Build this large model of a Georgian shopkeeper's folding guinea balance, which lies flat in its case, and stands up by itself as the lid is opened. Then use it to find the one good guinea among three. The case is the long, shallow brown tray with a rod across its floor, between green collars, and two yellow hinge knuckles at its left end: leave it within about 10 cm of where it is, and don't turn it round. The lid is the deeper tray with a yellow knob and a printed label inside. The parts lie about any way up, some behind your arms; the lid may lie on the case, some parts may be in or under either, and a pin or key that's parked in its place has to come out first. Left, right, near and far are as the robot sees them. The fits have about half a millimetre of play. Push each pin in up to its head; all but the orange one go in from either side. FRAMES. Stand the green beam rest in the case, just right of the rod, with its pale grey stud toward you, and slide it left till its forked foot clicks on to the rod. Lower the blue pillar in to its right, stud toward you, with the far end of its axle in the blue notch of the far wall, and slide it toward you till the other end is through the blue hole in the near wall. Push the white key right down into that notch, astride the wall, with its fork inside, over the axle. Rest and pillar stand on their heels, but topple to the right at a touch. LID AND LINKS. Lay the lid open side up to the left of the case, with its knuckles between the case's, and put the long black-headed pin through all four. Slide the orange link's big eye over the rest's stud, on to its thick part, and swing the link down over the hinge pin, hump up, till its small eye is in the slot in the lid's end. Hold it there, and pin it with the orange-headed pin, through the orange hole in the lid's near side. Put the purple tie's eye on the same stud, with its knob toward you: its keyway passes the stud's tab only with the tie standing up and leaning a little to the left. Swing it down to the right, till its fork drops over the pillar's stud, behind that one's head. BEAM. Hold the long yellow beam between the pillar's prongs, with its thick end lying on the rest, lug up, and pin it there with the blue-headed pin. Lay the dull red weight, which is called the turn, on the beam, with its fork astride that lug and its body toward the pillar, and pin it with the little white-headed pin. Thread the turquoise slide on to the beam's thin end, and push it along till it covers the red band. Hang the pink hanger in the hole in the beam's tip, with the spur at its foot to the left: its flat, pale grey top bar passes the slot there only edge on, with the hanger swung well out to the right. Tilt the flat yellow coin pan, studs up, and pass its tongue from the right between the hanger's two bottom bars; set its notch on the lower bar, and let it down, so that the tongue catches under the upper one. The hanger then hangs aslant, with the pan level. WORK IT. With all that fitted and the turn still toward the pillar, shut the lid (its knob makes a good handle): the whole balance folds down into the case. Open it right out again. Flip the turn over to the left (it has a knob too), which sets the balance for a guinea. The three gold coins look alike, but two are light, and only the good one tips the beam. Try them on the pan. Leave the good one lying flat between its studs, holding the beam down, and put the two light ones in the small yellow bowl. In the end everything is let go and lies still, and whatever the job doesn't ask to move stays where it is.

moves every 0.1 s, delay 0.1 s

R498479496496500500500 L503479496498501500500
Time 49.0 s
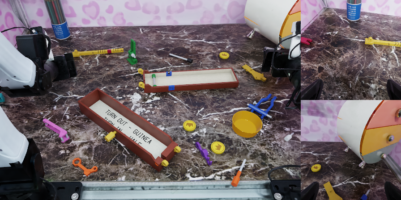C545 R592601402511514598599494490092 L424615405484548586598497520093

R496458492492499501500 L506458492496502500500
R495444487488499501500 L509439486493504500500
R495455484480499502500 L511433483490505500500
R494497481468499502500 L514456473482506500500
R493526479462499503500 L517480464475507500500
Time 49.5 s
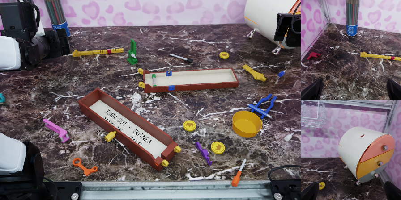C545 R592572400511512599599495490092 L425588403485547587598497518093

R493533478465499503500 L516496462473507500500
R495525482475499503471 L511504469479505500471
R497514487485500502471 L507506479486503500471
R498507492492500502485 L504507486491502500484
R498500496497500501500 L503501492495502500500
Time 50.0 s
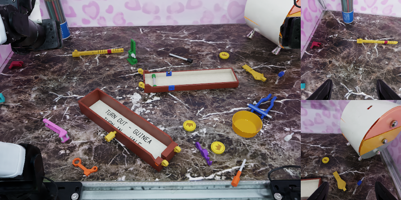C545 R590582394509542590600494493064 L429588394489565575599501514064

R498493498 L502496497
R498490500 L502492499
R497487498500500502482 L504486496499502500482
R497487495497500502482 L506482492497503500482
R497487490491499502490 L510474483492504499490
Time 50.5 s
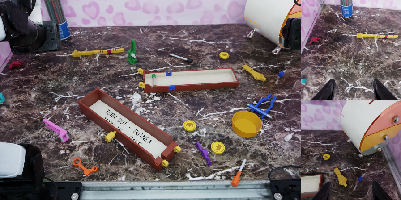C545 R590579393508544590600495493047 L430586393491568573599501512047

R496490485486499501500 L513471475488505499500
R496493483483499501500 L514474471485505499500
R495498480480499502500 L514478466482506500500
R496504478478499502500 L513483462479506500500
R495507478478499502500 L512486463478505500500
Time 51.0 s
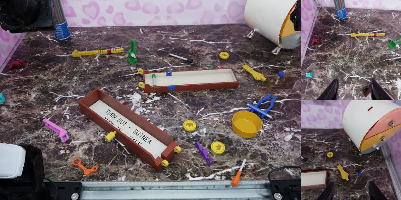C545 R589569389507555583600496494047 L435569386496574567600501505047

R495506476477499502500 L513487463477505500500
R494505476477499502500 L513489462477505500500
R495504477479499502500 L511489463478505500500
R496508481483499501500 L507497469482503500500
R496507479481499501500 L503506477486501500500
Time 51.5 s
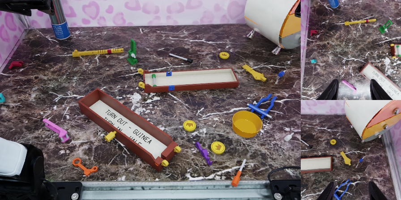C545 R587565383505570571600497495047 L440557377501585553600502496047

R495504479481499502500 L501513485489500500500
R495499481481499502500 L500511491492499500500
R496503483485499501500 L500508496495499500500
R496507483485499501500 L500506498496499500500
R497508484486499501500 L500505499
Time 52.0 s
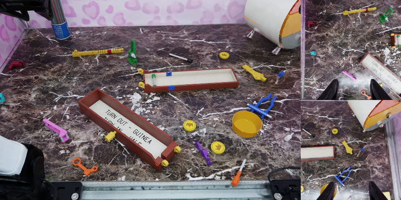C545 R585562378504580560600498497047 L440559373500588547600502496047

R497504486487499501500 L500504500
R497503488488499501500 L500502500
R497503487489499501500
R497504488489499501500
R497504489490499501500
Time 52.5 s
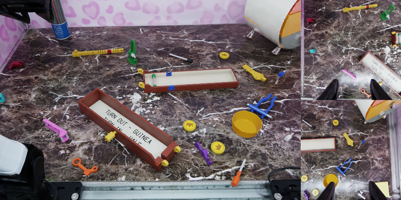C545 R585560375503586551600499497047 L440560373500590544600502496047

R498506492491499501500
R498507494493499501500
R498508495494499501500
R499507496496499501500
R499506498496500500500
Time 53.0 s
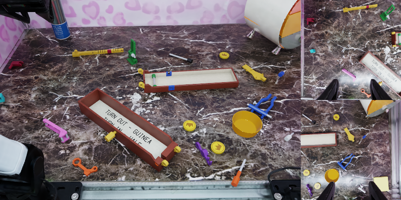C545 R584560373502588547600499498047 L440560373500590545600502497047

R499505499
R500505499
R500502500
hold
hold
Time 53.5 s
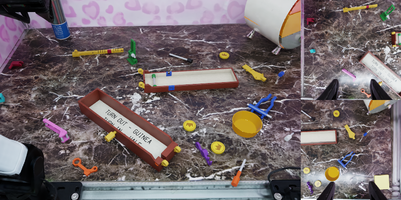C545 R584562373501590544600500498047 L440560373500590545600501497047

L504505498501507500507
L509510496501514500507
L512514494501519500510
L514515494501521500507
L516514495502524499500
L517514496502526499500
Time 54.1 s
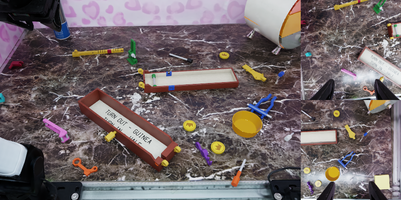C545 R584562373501590544600500498047 L443564370508590542598501479059

L517514496503525499507
L517513496503524499507
L516512496503523499511
L517512496503523498508
L518513495503525498500
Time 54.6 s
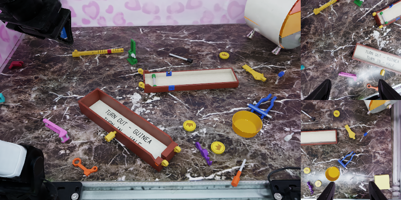C545 R584562373501590544600500498047 L448570368520590538588500453073

L520515493503527498500
L519514493503526498507
L518514494503525498507
L517513494503524498511
L518513494502523497507
